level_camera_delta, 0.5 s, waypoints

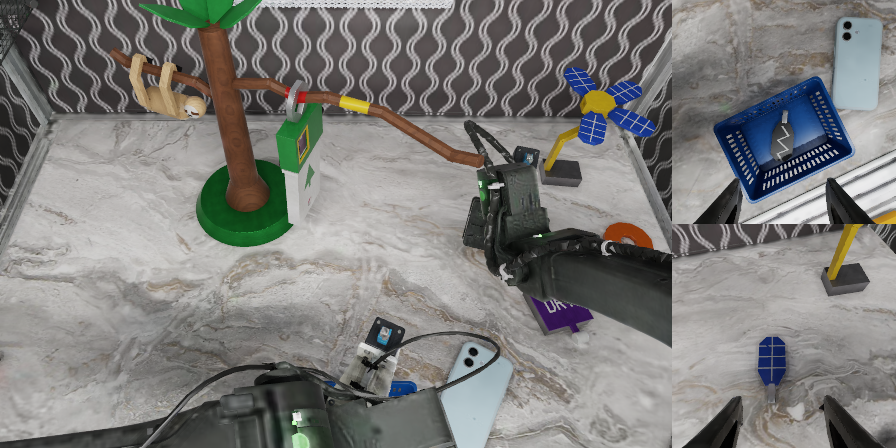R 255 630 449, 23 65 72, 96 -1 -30, 59. L 25 568 136, 18 90 39, 90 0 -43, 59. Camera 714, 1 82 57, 100 -1 0

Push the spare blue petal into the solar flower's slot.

R486518496492498503501 L499501500500501500501
